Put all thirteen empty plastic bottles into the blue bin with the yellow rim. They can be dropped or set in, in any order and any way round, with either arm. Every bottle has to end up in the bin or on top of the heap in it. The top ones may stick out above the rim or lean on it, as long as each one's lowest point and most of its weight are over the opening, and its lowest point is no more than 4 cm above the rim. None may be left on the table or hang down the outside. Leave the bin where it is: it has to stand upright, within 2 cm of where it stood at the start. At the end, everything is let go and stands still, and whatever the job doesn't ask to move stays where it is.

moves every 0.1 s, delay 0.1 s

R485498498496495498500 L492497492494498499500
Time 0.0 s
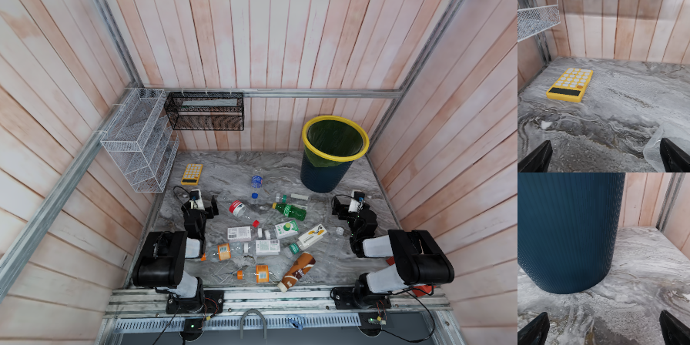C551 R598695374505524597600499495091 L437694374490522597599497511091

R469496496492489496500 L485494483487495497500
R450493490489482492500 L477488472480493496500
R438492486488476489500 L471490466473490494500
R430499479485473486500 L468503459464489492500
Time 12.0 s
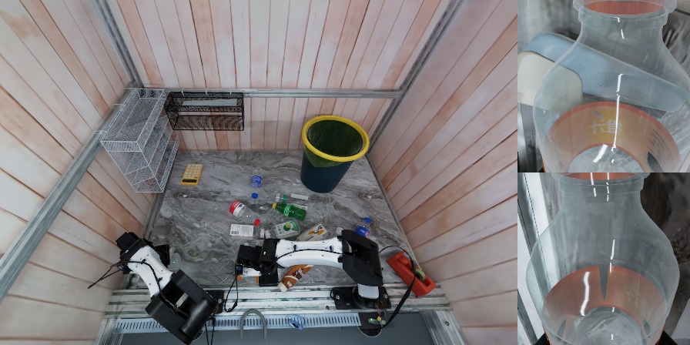C551 R507716300501600499495501600057 L412709307498598518478482596057

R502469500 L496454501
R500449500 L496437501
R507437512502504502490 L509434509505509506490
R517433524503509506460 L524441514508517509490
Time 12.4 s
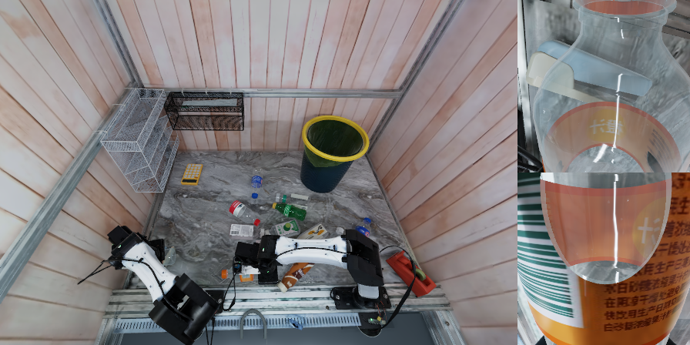C551 R506707300502600499495501600038 L409696310495598521479479595057

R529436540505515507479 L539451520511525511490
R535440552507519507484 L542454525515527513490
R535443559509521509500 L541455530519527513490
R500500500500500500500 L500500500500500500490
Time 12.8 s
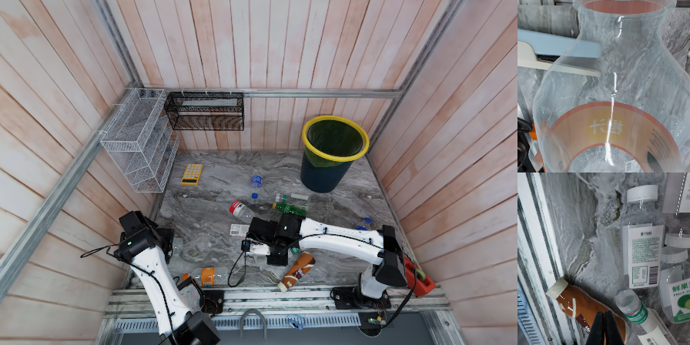C551 R513686311491600504509497600000 L421680317491593536510465593057

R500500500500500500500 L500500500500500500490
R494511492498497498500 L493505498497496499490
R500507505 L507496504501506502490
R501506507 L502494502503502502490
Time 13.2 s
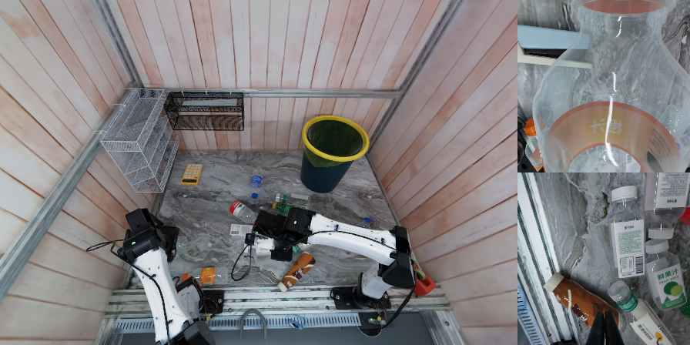C551 R514682312489599506510495599000 L423681318493593536514465593056

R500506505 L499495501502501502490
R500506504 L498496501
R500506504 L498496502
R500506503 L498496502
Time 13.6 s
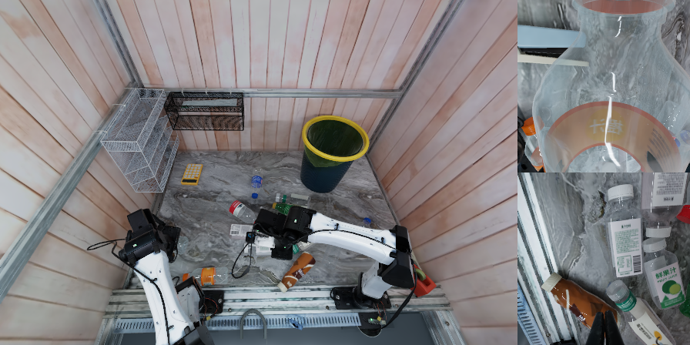C551 R515682313489599506511495599000 L424680317492592538515464592056

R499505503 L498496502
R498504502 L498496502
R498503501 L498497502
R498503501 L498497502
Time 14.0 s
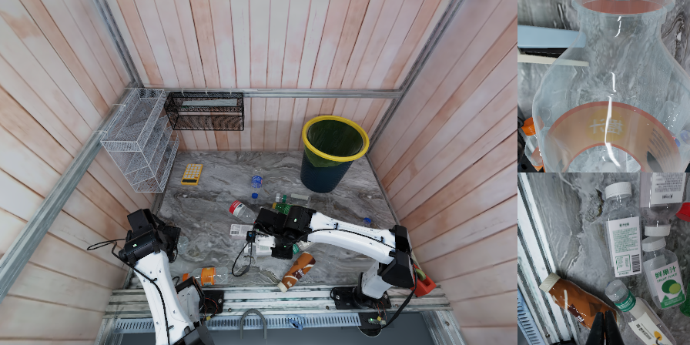C551 R515683314489599506512495599000 L424680318492592538515464592056

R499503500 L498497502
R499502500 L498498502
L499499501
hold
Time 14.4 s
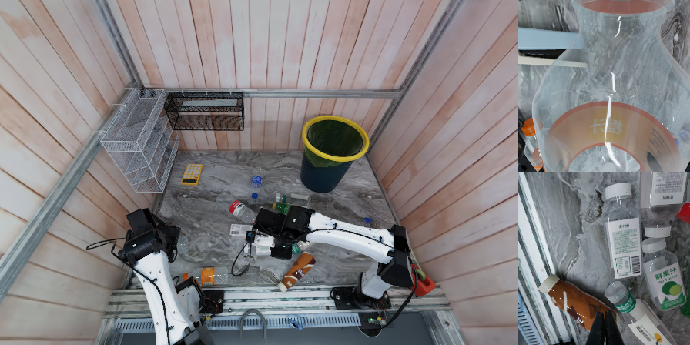C551 R515683314490599506512495599000 L424679318492592538516463592056

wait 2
R509501502499507500540 L509493510504505501490
R518503504497514500540 L520486519508511503490
R531504506496523500540 L533476532513518504490
R537499506496529502540 L540468539517521505490
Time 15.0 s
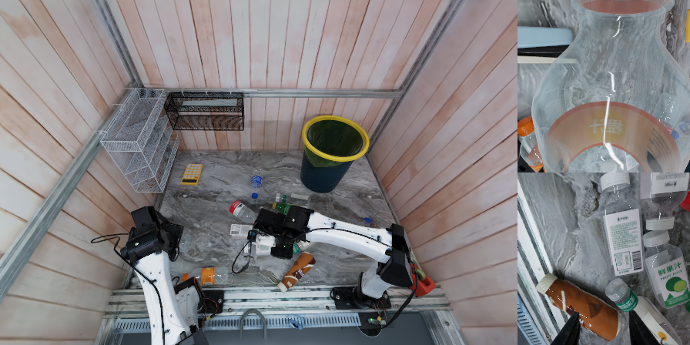C551 R518686315493600505518496598042 L428677321495590542526460588056

R540494505497534504540 L544463545520520504490
R541494504498536505525 L547461549522519504490
R543497504497538504509 L550460553523517503490
R544500503497539503500 L552458557525516503490
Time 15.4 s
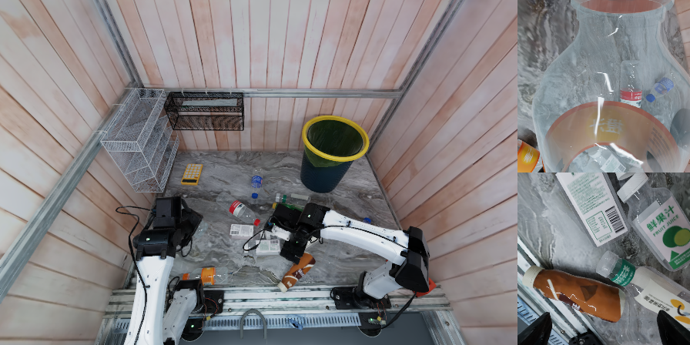C551 R532688317496600504548499587088 L445667333507581558552448568056

R544501503497539502500 L554455559527514502490
R544501501497539502500 L556451559529513502490
R544502501497539501500 L559448559531512501490
R546502500497540500500 L561445558532511500490
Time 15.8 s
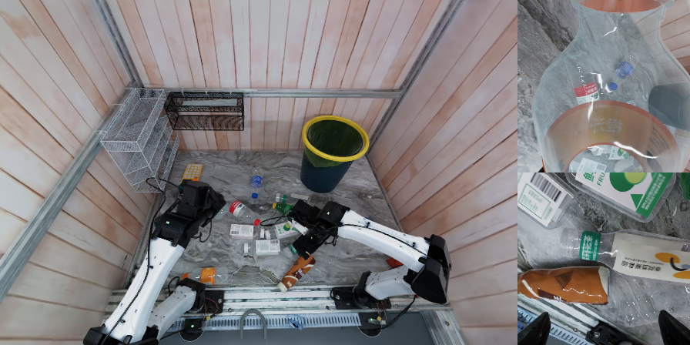C551 R547690319497600503578501562090 L464658349519570569567439543056

R546503499497540500500 L563444556533511501490
R547503497496540499500 L564439555535512501490
R546503496496539499500 L566438553535512501490
R545504496496539499500 L567438551535512502490
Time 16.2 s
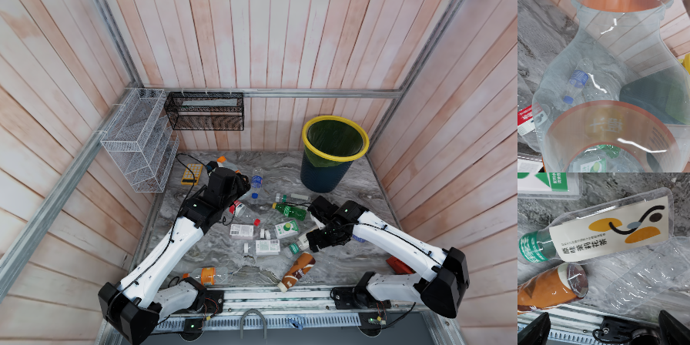C551 R562692321498600502597502525090 L486649365530553580573434516056

R542504495496538499500 L570437548536512503490
R540504495496537499500 L571436546536512503490
R534502494497532499500 L571435544536511503490
R529502494497528499500 L570435542536511504490
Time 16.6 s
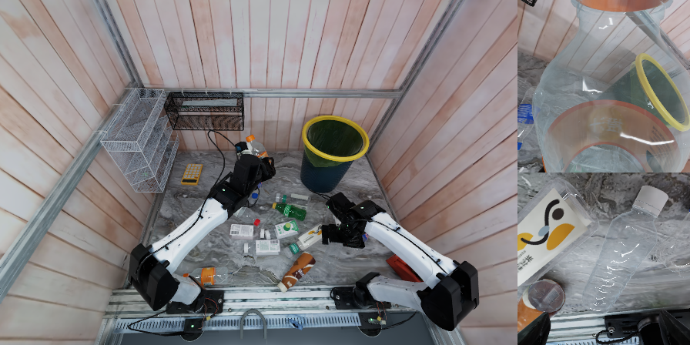C551 R575693322499600500599501485090 L509638380540533585578438487056

R518500493498518500500 L570435539536510504490
R509499493498510500500 L571438537536510505490
R503499492499504500500 L572443533536510505490
R502498492 L572448530535510505490
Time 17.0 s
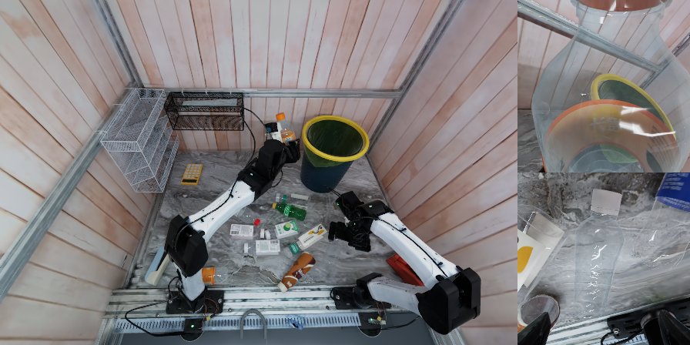C551 R581694322499600499594500467090 L532626395548511587579451462056

R502498492 L569458525534510506490
R502498493 L567466521534511506490
R501499494 L559486513531511507490
R501500495 L554502506529511509490
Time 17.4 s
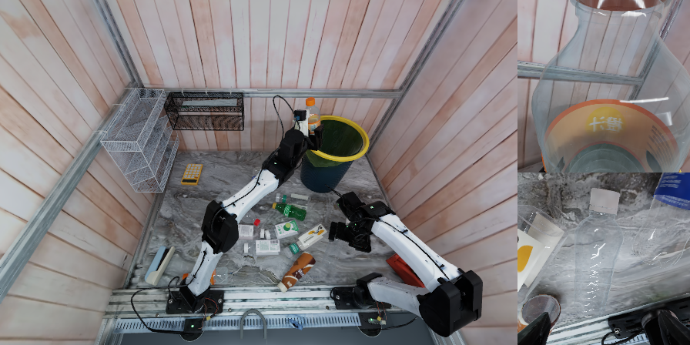C551 R581694321499600500594501466090 L554618407556490582577471444056

R500500497 L544517500523510512490
L538521497519510514490
L524508493514508510490
L514491490511506504490
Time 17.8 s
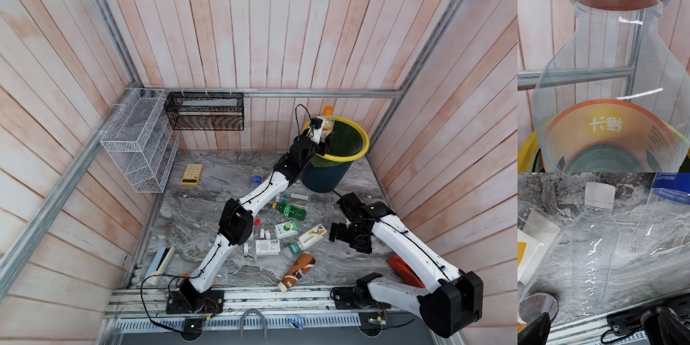C551 R581694320499600498594500465090 L567629412565486575575493434056

L507482489508504499490
L505481490507503497490
L504485491505503497490
L504485492505503497490
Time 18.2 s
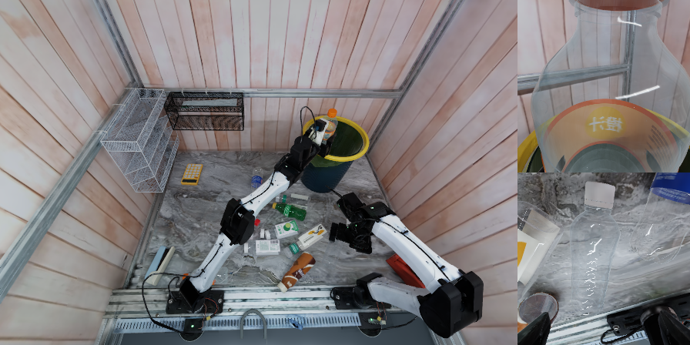C551 R581694320499600498594500465090 L568629411567485573573499432056

L504486492504502497490
L503488494503501497490
L502491496502501498490
L500496499
